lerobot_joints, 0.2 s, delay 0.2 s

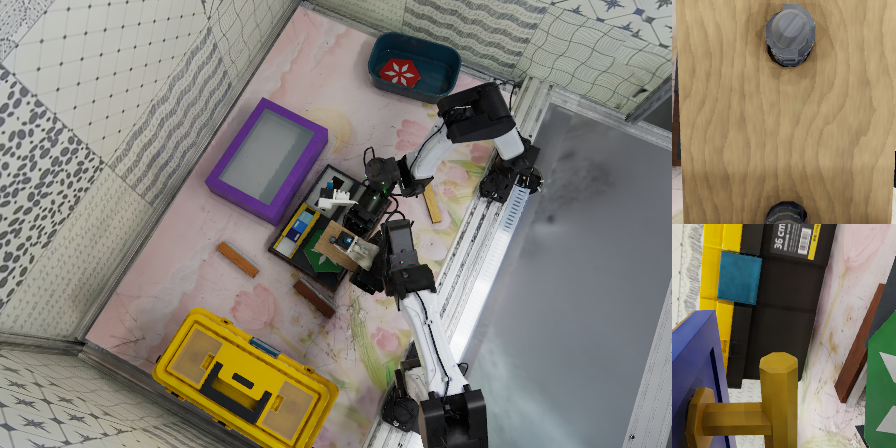R joints 42 118 46 62 -40 70, 278 97 105, 12 98 -14, 19 -16 -97, 11. L joints -54 68 47 -41 -22 -44, 221 116 133, 53 -14 -84, -8 -99 11, 75. Camera 158 376 1189, 14 -28 -95, -89 -45 0
{"right_j1.pos": 42.2, "right_j2.pos": 118.5, "right_j3.pos": 45.9, "right_j4.pos": 62.2, "right_j5.pos": -40.4, "right_j6.pos": 70.5, "right_grip.pos": 12, "left_j1.pos": -53.5, "left_j2.pos": 68.4, "left_j3.pos": 47.1, "left_j4.pos": -40.7, "left_j5.pos": -22.1, "left_j6.pos": -44.5, "left_grip.pos": 86}

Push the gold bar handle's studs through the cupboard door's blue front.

{"right_j1.pos": 42.7, "right_j2.pos": 118.4, "right_j3.pos": 45.8, "right_j4.pos": 63.1, "right_j5.pos": -40.6, "right_j6.pos": 70.6, "right_grip.pos": 0, "left_j1.pos": -53.2, "left_j2.pos": 65.2, "left_j3.pos": 45.3, "left_j4.pos": -41.8, "left_j5.pos": -20.8, "left_j6.pos": -44.4, "left_grip.pos": 40}
